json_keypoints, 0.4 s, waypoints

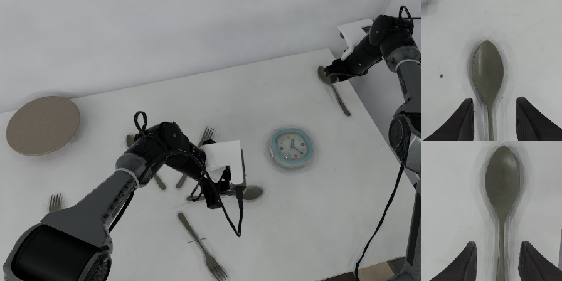R 540 -434 67, 33 3 -94, 8 -100 -1, 28. L 316 -74 74, -11 -56 -82, -98 19 0, 27. Camera 13 44 770, 51 -13 -85, -25 -97 0
{"right": {"points": [500.0, -438.1, 180.1, 537.7, -410.1, 67.1, 541.3, -457.9, 66.6]}, "left": {"points": [329.3, -6.6, 172.2, 292.6, -69.4, 73.9, 339.1, -78.4, 73.7]}}

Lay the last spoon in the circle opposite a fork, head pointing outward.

{"right": {"points": [498.1, -442.9, 125.8, 537.1, -415.9, 13.1, 540.2, -462.6, 12.7]}, "left": {"points": [329.3, -6.6, 172.2, 292.6, -69.4, 73.9, 339.2, -78.4, 73.7]}}
